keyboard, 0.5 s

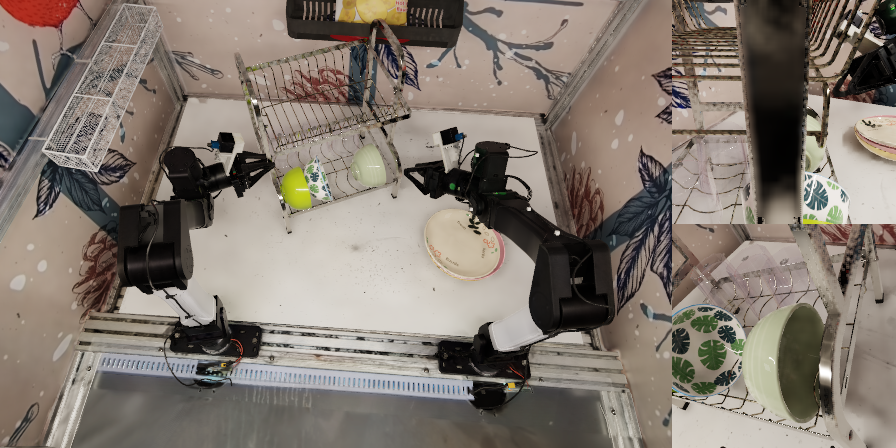R 197 772 552, -74 38 56, 68 43 59, 40. L -144 736 546, 93 0 37, 37 -1 -93, 18. Camera 951, 1 88 47, 100 -1 0

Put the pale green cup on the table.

L> x18
